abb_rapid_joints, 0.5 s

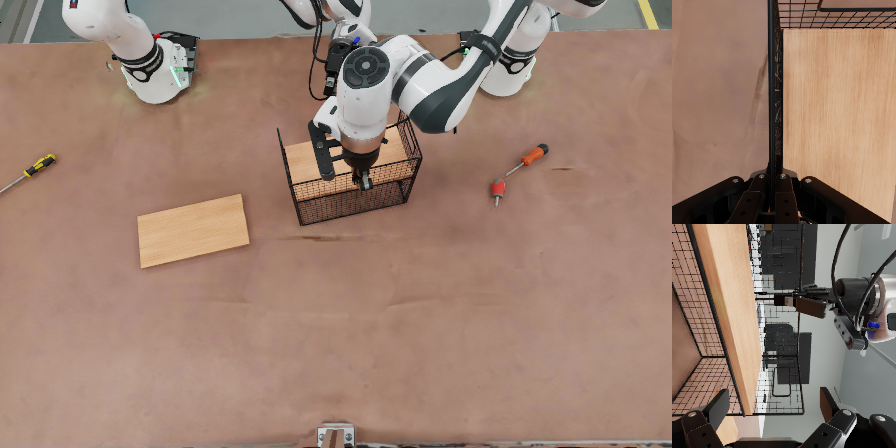R joints 86 39 10 -106 -79 75 58, 237 2 207, 97 -23 0, 0 0 100, 89. L joints -36 18 -13 -106 6 123 26, 434 70 208, 0 -1 -100, -98 -22 0, 4. Camera 858 30 1040, -36 -1 -93, 1 100 -2
T_ROB_R: MoveAbsJ [85.8,38.6,10.1,-106.3,-79.2,74.6,58.0], vmax, fine, tool0;
T_ROB_R: g_MoveTo 89.1;
T_ROB_L: MoveAbsJ [-36.3,18.0,-12.5,-106.1,5.5,123.4,26.4], vmax, fine, tool0;
T_ROB_L: g_MoveTo 4.1;

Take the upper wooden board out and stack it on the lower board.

T_ROB_R: g_MoveTo 88.8;
T_ROB_L: MoveAbsJ [-36.4,18.4,-12.6,-105.4,5.5,123.0,26.4], vmax, fine, tool0;
T_ROB_L: g_MoveTo 0.0;
